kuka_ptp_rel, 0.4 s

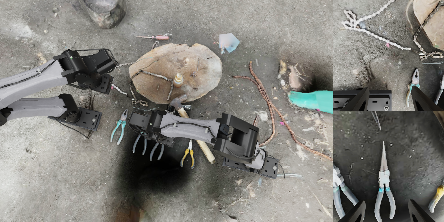R joints 88 118 82 -57 -1 92, 5 -6 25, -4 -6 -100, -8 -100 6, 65. L joints -45 59 44 -69 -5 -44, 129 269 109, 13 0 -99, -1 -100 0, 63. Camera -97 -49 979, 21 6 -98, 26 -97 0

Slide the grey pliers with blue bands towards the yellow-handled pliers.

R: PTP_REL {A1 0.03, A2 0.23, A3 -0.78, A4 1.22, A5 -0.08, A6 0.04}
R: GRIP(65.6)
L: GRIP(64.1)
